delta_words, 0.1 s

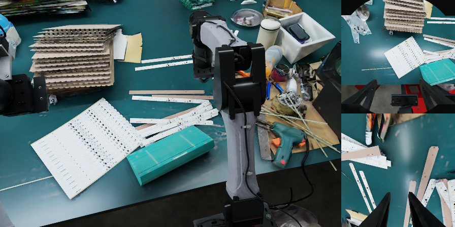R 113 655 643, 11 97 22, 2 22 -97, 37. L -307 407 320, -11 87 47, 98 1 21, 92. Camera 717, -1 81 59, 100 1 0

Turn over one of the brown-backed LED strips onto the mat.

R right 28 down 18 near 46 tipnear 9 cw 5 tipright 10 open 1 L right 0
